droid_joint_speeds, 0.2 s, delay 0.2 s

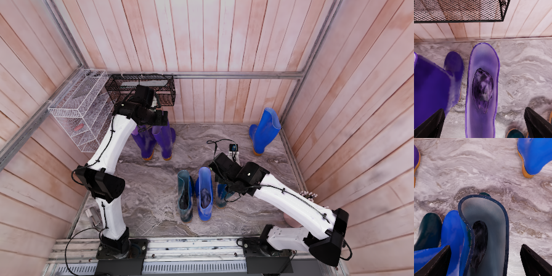R joints 52 70 72 -67 32 48, 235 -150 251, 64 -3 -77, -6 -100 -1, 77. L joints -18 114 132 -70 -6 -12, 477 182 314, 61 -6 -79, -6 -100 3, 92. Camera -125 -46 900, 64 -1 -77, -1 -100 0

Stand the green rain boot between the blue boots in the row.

[0.00, 0.00, 0.00, 0.00, 0.00, 0.00, 0.60, 0.00, -0.01, -0.01, 0.01, 0.00, -0.01, 0.29]
